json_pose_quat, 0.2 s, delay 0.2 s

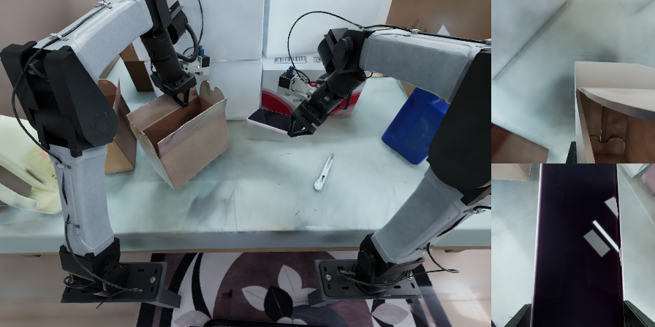R 345 -157 147, 16 39 -91, 82 -57 -10, 75. L 410 152 174, 6 -9 -99, -65 -76 3, 2. Camera -87 -17 557, 60 0 -80, -1 -100 -1
{"right": {"position": [0.345, -0.157, 0.147], "rotation": [0.143, -0.870, -0.442, -0.163], "gripper": 0.075}, "left": {"position": [0.410, 0.152, 0.174], "rotation": [0.031, 0.937, -0.346, 0.045], "gripper": 0.002}}

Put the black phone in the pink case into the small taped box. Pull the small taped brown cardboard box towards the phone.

{"right": {"position": [0.334, -0.168, 0.226], "rotation": [0.109, -0.886, -0.392, -0.222], "gripper": 0.035}, "left": {"position": [0.404, 0.141, 0.170], "rotation": [0.012, 0.965, -0.257, 0.044], "gripper": 0.000}}
